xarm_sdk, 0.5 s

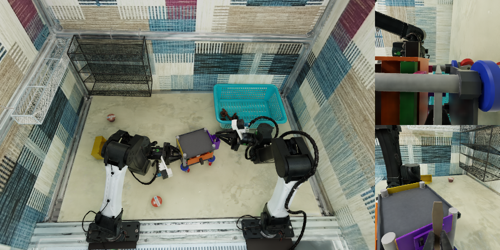R 349 -125 167, 19 98 1, 98 -19 -1, 7. L 300 28 78, -8 -100 0, -1 0 -100, 6. Camera -168 33 982, 57 -3 -82, -2 -100 1
right.set_servo_cartesian([348.8, -124.9, 166.6, -50.7, -89.0, -50.6])
right.set_gripper_position(66)
left.set_servo_cartesian([299.5, 28.4, 77.8, -90.1, -0.7, 175.5])
left.set_gripper_position(51)

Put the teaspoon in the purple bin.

right.set_servo_cartesian([350.2, -120.8, 150.5, -31.9, -89.1, -69.5])
right.set_gripper_position(0)
left.set_servo_cartesian([299.6, 28.4, 77.8, -90.1, -0.7, 175.5])
left.set_gripper_position(0)
